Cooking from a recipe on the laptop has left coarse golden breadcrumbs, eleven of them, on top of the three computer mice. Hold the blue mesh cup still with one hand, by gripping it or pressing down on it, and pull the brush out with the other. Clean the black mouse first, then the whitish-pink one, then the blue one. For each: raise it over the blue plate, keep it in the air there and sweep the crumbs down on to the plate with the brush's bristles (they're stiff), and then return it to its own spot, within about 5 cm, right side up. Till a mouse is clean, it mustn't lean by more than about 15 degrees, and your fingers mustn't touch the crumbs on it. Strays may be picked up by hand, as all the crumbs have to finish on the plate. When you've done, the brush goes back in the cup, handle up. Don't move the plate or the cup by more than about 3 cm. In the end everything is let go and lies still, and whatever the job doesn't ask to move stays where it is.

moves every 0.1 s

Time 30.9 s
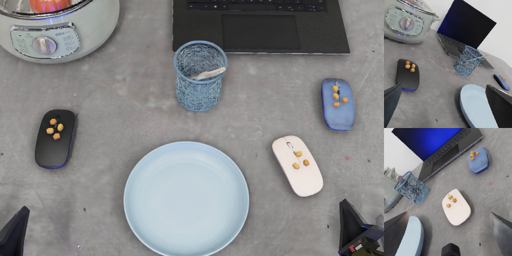C559 R566656310475523594575566504089 L447647305539514591583452471088

R496496509502496498500 L508500506500502504460
R493492519503492497500 L516500512500503509460
R488483529509487494500 L523497519502504514460
R485477534513484493500 L525494523505504517476
R489476525513488494500 L516493517505502512488
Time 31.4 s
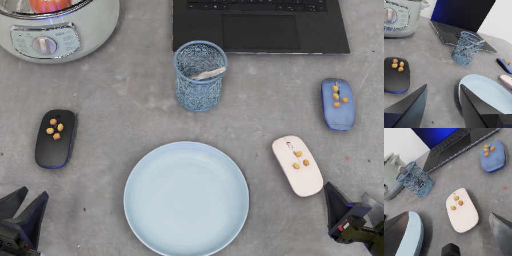C559 R562656319463524590577562515089 L456648311544523587587465465032

R489475526513488494500 L517493517505502512500
R487483530511485493500 L524497520503504515500
R490486523509488495500 L518497516503504511500
R489486522511488494500 L518497517503504512500
R487491526510486493500 L525499520502505515500
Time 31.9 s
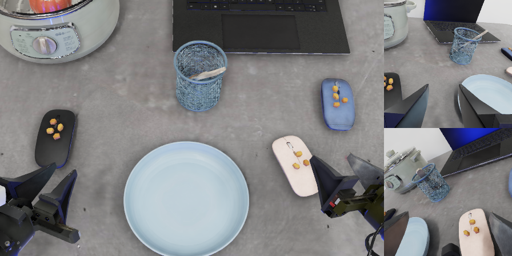C559 R557653328449519584576555534089 L464647318544528585590481460030

R490492520509489495500 L519500515502504512500
R489493520509488495500 L519500515502503512500
R486496525509485494500 L525501519501505515500
R489497519508488495500 L519502515501504512500
R488499517508488494500 L518504515500504514500
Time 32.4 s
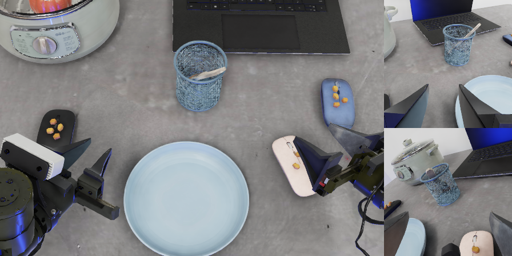C559 R552653338435515574571545553089 L475646327544535583588499453030

R486501522509485493500 L524505519500505517500
R490500517507489495500 L519504514500504513500
R489503516507488495500 L518506513500504513500
R486505521508485494500 L524505518500505516500
R489505515506488495500 L519505514500504513500
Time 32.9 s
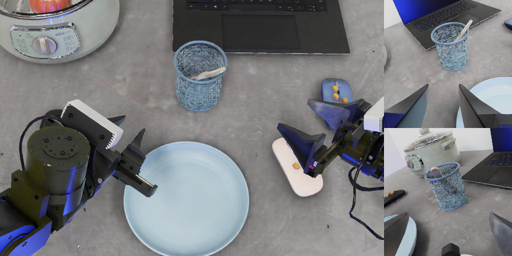C559 R546655348423514562562534570089 L486646335542543580583517447030

R488506514505488495500 L518506514500504514500
R485508520507485493500 L524506518500505516500
R489507515505489495500 L519506513499505513500
R488509514505488495500 L518507513499505514500
R485510519506485494500 L524506518500505516500
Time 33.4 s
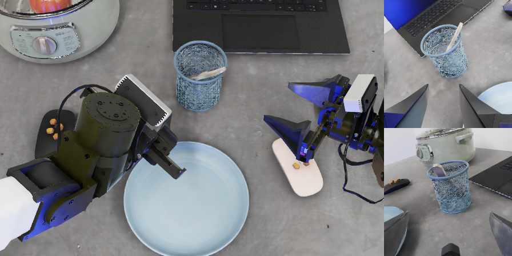C559 R541658355414516548551523583089 L495646343538551577575533442030

R488509514505488495500 L519506513500504513500
R486511513505488495500 L518509513499504514500
R483513518506486495500 L522506518499505515500
R486512514504489496500 L519506513499505513500
R486512510503489496500 L514508509499504512500
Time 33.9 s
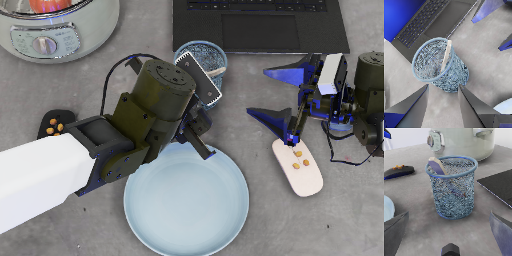C559 R533663364407521531534512593089 L507646351532558575561547437030

R487511511504490497500 L514508510499503511500
R487511510504491497500 L514508510499503510500
R489510508503492497500 L511508508499503509500
R492507506502494498500 L508508505499503507500
R494507504501495499500 L507507504499502506500
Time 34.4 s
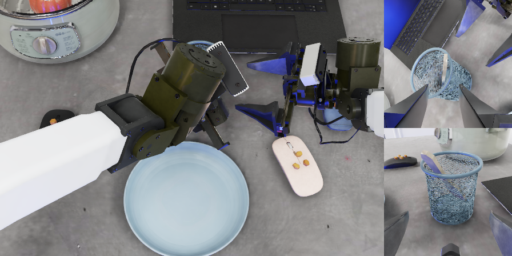C559 R528666368406525522524505597089 L512647356528562574553554434030

R494507504501495500500 L507507504499502506500
R494506504501495500500 L506507504499502505500
R493506503501495500500 L506508503499502505500
R493506503501496499500 L506507504499501505500
R494506503501496499500 L506507503499501505500
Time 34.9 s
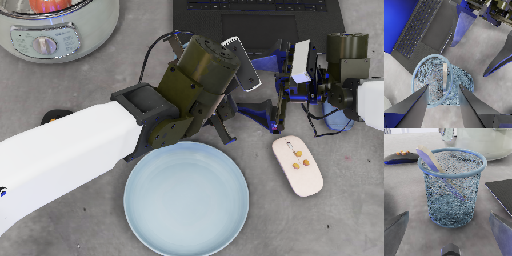C559 R525668370405526517518503598089 L515647358526563573548557434030

R497505502 L503508501499501504500
R499504501 L501508500
R500503501 L501507500
R500502501 L501507500
R499503501 L501507500
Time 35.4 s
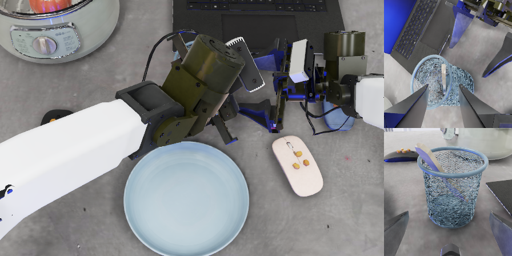C559 R525668370405527516517502598089 L515648358525564573547558433030

R500503501 L501505500
L501502500
hold
hold
hold
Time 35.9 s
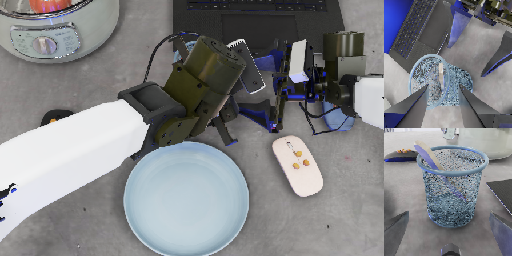C559 R525669370405526515516503599089 L515648358525564572546558433030

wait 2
R492501503 L501502504501499499500
R484502506 L503504507
R478503507 L504505511502498498500
R477505507 L503505513502498497500
R479505507 L503504513502498497500
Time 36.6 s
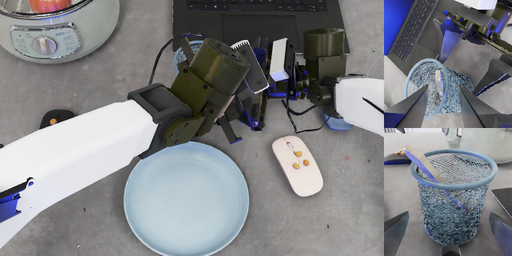C559 R516670372404526514515502599089 L517651361525563574547558434030

R483505507 L502503511502498498500
R487504506 L502502508
R490504505 L501502507
R492504504 L501502506
R492503504 L501502506
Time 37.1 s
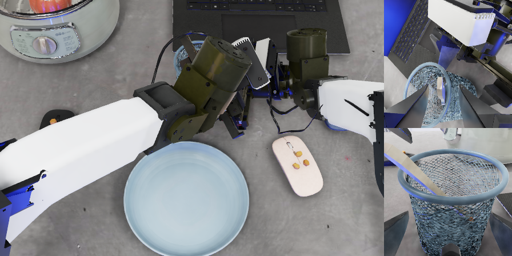C559 R511672373404526514515502599089 L518653364524562575549559435030

R492502504 L501502506
R495502503 L500501504
R498501502 L501502505
R499501502 L502503506
R500501502 L501503505
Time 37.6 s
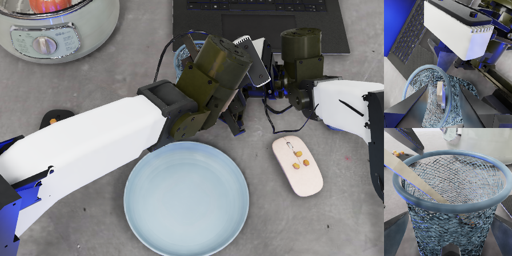C559 R509672374404526514515502599089 L518655366524562575549559436030

R500501502499501500482 L500501503500500499470
R500501502499501500482 L500499502500500499470
R500501501500501500490 L501499502500500499485
R500501500500500500491
R499501499500500500491
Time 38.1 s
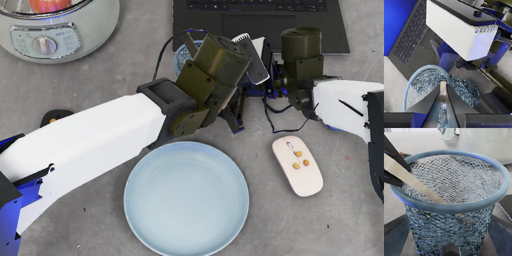C559 R509672374405526515516502599080 L518654367523562575550559436004

hold
hold
hold
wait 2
L502490498
L503480496
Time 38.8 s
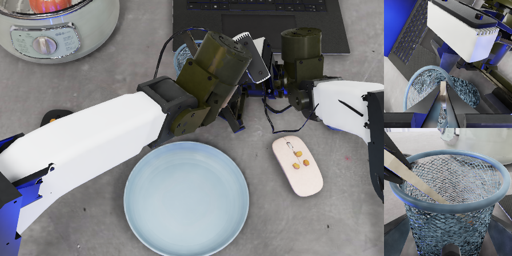C559 R509672374405526515516502599080 L518653367524562575549559436004

L505465492
L508454489
L508451487
L505454488
L502467490
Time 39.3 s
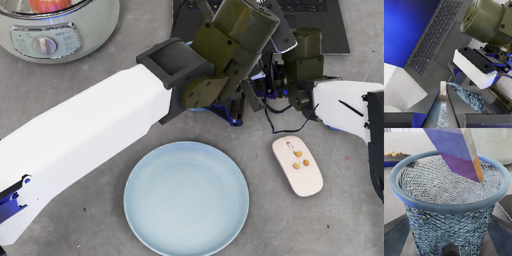C559 R509672374405526515516502599080 L523631363526561575550558436004

L500478492
L499492495
L498498497
L498500499
hold
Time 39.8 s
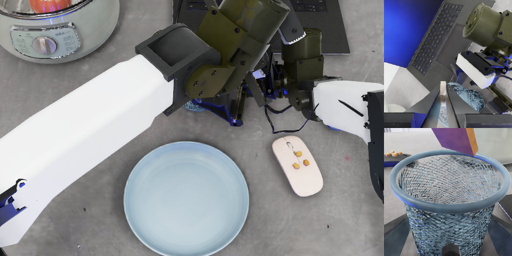C559 R509672374405526515516502599080 L523628362525562574549558435004

hold
R500500500499500500514
R500500500500500500509
R500500500500500500506
R500497502
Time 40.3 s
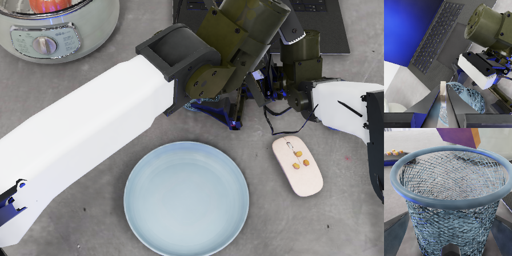C559 R509673373405527515516504599087 L523628362524562575549558436004

R500496502
R500497502
R511493500 L493497500497499496497
R522490497 L487494501493497492497
R532487493 L483492502490496489497
R535487490 L481493502490495489497
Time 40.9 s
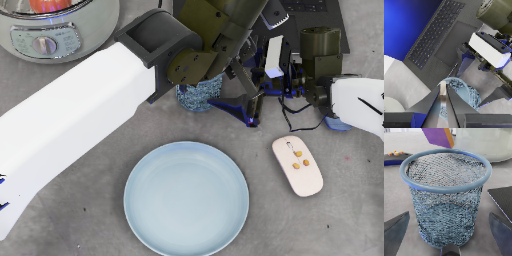C559 R516670374405526516518503598087 L519626362526565571556550434004

R531489490 L485494500490496490497
R524489482500505501500 L483494500489496488497
R518488474499512500500 L479494499487496486497
R505488476500517500500 L476493500486495484497
R495490479501520500500 L475495501486494484497
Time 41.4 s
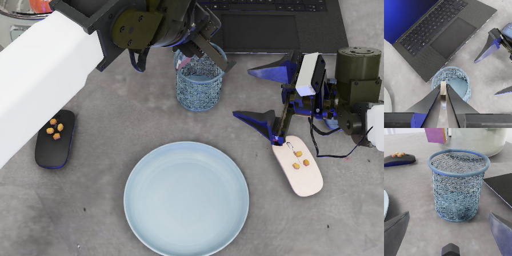C559 R527666363409527531533504594087 L507622362535571561571523433004

R488493479500522500500 L477497499485495485497
R487492481500522500500 L477498499485495485497
R486492483500523500500 L477498498485495485497
R486494482499523500500 L476497498486495484497
R483494483499523500500 L475499498486494484497
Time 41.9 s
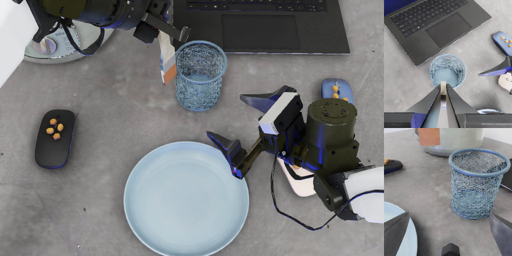C559 R519664351425530558562504578087 L495621362547573549579490440004

R481494483500523500500 L476500498486495484497
R479496484500524500493 L476501498486495484497
R477497485500524500493 L476501497486495484497
R474498489499523500495 L481500497489496487497
R472498491499522500500 L486499498492498490497
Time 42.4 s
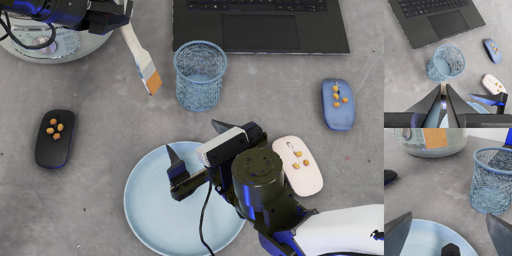C559 R505664342448532579584502554081 L483622362559570541579461453004

R480499495499517500500 L492499498495499493497
R480501496499515500500 L497499498497500496497
R474502498500515500500 L500499498
R467503496500514500500 L501498499
R482502498499510500500 L501498499
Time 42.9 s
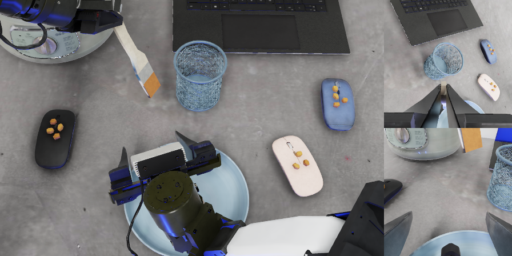C559 R490665339465533588593502536081 L481622362561569539578456456004

R483502499499510500500 L501498499
R475501500500512500500
R466503495499512499500
R481503497499509499500
R482504498499510499500
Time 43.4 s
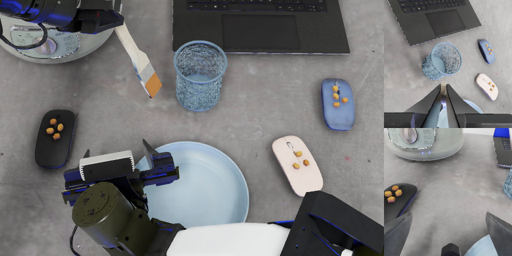C559 R478666338477534591597501524081 L482622361562569538578455456004

R476503500500512499500
R468504495499511499500
R469505495499510499500
R473505498499510499500
R485504499500508498500
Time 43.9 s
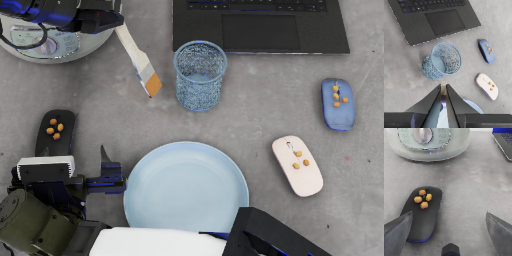C559 R461668337491534594600502509081 L482622361562569538577455455004

R489504499500506498500
R487502500500506499500
R486502499500505499500
R489502498500505498500
R495502498500503498500
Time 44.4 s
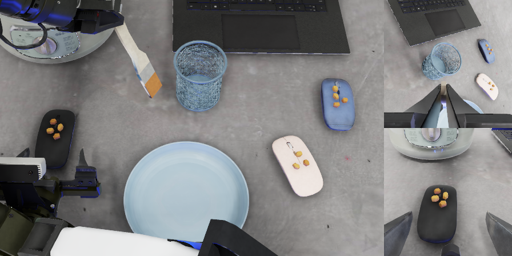C559 R454669337497535594600501502081 L482622361562569538577455455004

R498502500501503498500
R496500500501503499500
R496500500501503499500
R496500499
R496500500
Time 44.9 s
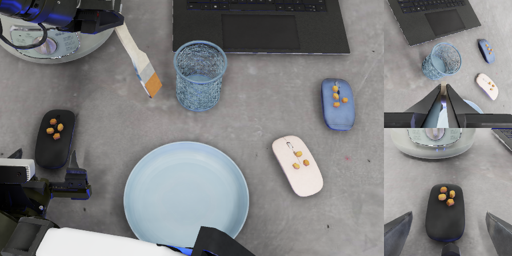C559 R450669337499535594600501500081 L482622361562569538577455455004

R495501500500503499500
hold
R503501499
R503500499
R503499500
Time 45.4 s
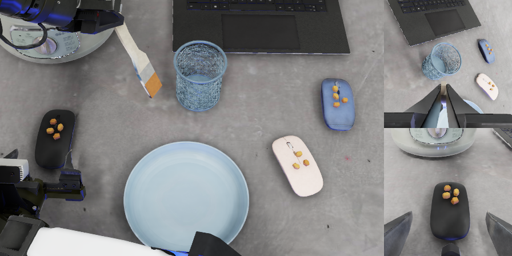C559 R449670336501536593600501499081 L482622361562569538577455455004

R503498500
R502499500
hold
hold
hold
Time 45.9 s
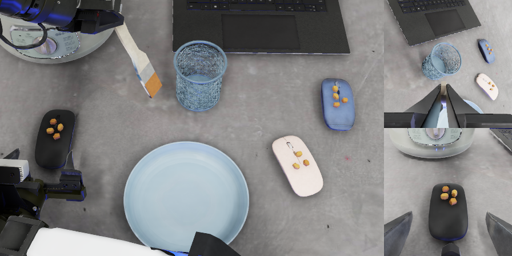C559 R449670336502535594600500498081 L482622361562569538577455455004

hold
R500505506
R501512511
R500518515501499500500
R501520519
R499517515
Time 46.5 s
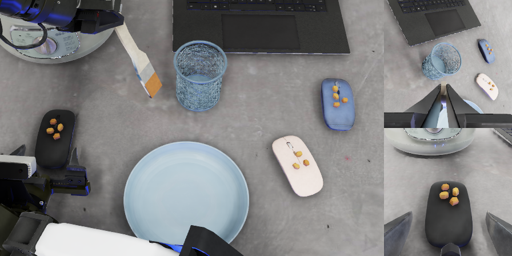C559 R450676342503533594600500497081 L482622361562569538577455455004

R498513511
R498509507
R498506505
R498503503499499500464
R498502501499499500464
